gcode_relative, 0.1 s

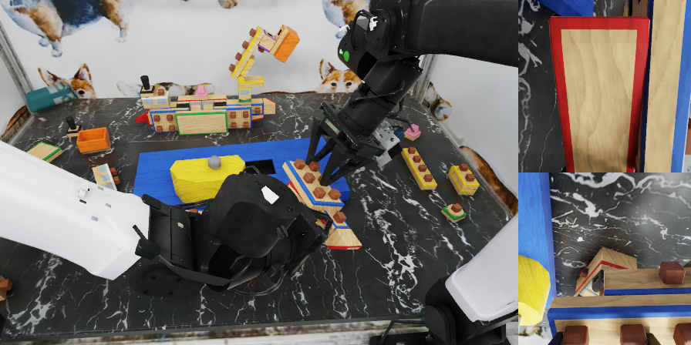R 231 -154 158, -8 49 -87, -96 -28 -7, 45. L 141 -136 126, 56 -72 -42, 9 -45 89, 31. Camera -158 -35 505, 74 -4 -67, -6 -100 0

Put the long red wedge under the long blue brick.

T1 G91 G1 X0.0 Y0.0 Z0.0 A0.0 B0.0 C0.0 S0.0
T2 G91 G1 X0.4 Y0.0 Z0.2 A0.0 B0.0 C0.0 S0.0
